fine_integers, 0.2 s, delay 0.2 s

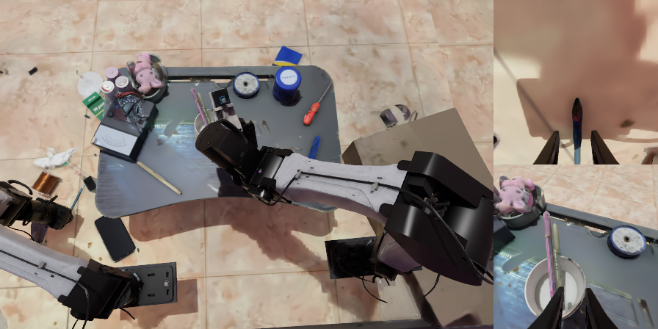R 328 35 347, 78 20 -59, 22 -97 -3, 22. L 205 554 20, -1 -1 -100, 44 90 -2, 32. Camera 64 30 966, 25 -6 -97, -12 -99 3
32814,3539,34659,-26789,-2820,-13535,2190,20480,55375,2012,-7030,-30507,242,3193

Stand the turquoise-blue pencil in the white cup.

32299,1923,35168,-27198,-2275,-12835,2222,20652,55518,1149,-7041,-30558,106,3180
